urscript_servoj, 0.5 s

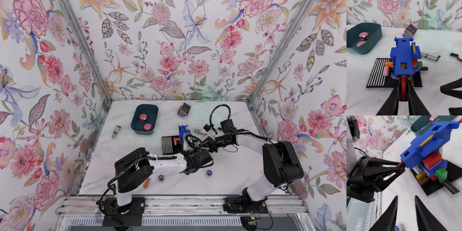R joints 12 95 51 -29 -60 -31, 272 -95 117, -3 88 -48, 79 -27 -55, 33. L joints -68 106 67 -23 -54 -60, 278 -10 119, 86 7 -51, 10 -99 3, 18. Camera -124 71 882, 63 -1 -77, 0 -100 1
servoj([0.2101, 1.6566, 0.8981, -0.4981, -1.0455, -0.5467]) # right
rq_move(165) # right
servoj([-1.1801, 1.8529, 1.1634, -0.4053, -0.9512, -1.0405]) # left
rq_move(206) # left

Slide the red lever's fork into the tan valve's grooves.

rq_move(166) # right
servoj([-1.2110, 1.8349, 1.1749, -0.4713, -0.9655, -1.0812]) # left
rq_move(136) # left
